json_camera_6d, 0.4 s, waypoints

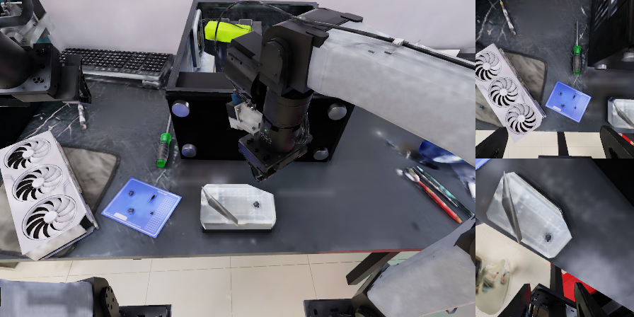R 55 21 478, -6 59 81, 79 -47 40, 44. L -283 -93 411, -2 20 98, 100 -5 4, 92. Camera 564, 1 -63 -77
{"right": {"position": [0.055, 0.021, 0.478], "rotation": [-0.613, -0.658, 0.436, 0.788, -0.468, 0.400], "gripper": 0.044}, "left": {"position": [-0.283, -0.093, 0.411], "rotation": [-0.060, -0.978, 0.201, 0.998, -0.054, 0.036], "gripper": 0.092}}

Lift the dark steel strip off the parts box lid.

{"right": {"position": [-0.034, 0.072, 0.542], "rotation": [-0.742, -0.512, 0.433, 0.671, -0.569, 0.475], "gripper": 0.038}, "left": {"position": [-0.283, -0.093, 0.411], "rotation": [-0.060, -0.978, 0.201, 0.998, -0.054, 0.036], "gripper": 0.092}}
